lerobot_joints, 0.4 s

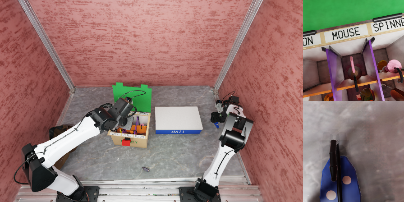R joints -29 127 94 -40 -10 -28, 439 -510 14, 32 0 -95, 4 -100 1, 64. L joints -43 88 83 -53 -15 -22, 304 65 215, 53 -17 -83, -31 -95 0, 21. Camera -117 -56 892, 63 0 -77, 0 -100 1
{"right_j1.pos": -29.2, "right_j2.pos": 126.7, "right_j3.pos": 93.8, "right_j4.pos": -40.5, "right_j5.pos": -10.3, "right_j6.pos": -28.3, "right_grip.pos": 72, "left_j1.pos": -43.3, "left_j2.pos": 88.3, "left_j3.pos": 83.4, "left_j4.pos": -53.3, "left_j5.pos": -14.7, "left_j6.pos": -22.4, "left_grip.pos": 23}

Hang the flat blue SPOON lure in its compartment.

{"right_j1.pos": -29.1, "right_j2.pos": 126.9, "right_j3.pos": 94.1, "right_j4.pos": -40.8, "right_j5.pos": -11.0, "right_j6.pos": -28.4, "right_grip.pos": 72, "left_j1.pos": -43.3, "left_j2.pos": 88.3, "left_j3.pos": 83.4, "left_j4.pos": -53.3, "left_j5.pos": -14.7, "left_j6.pos": -22.4, "left_grip.pos": 24}
